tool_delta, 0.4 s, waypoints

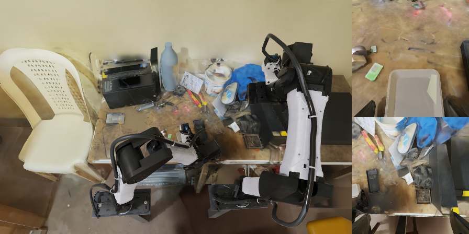R 289 536 411, 0 88 47, 100 -1 2, 92. L 31 828 382, -23 63 75, 96 3 27, 77. Camera 845, 0 85 53, 100 0 0

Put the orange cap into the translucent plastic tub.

R500500500 L565503457510485488501
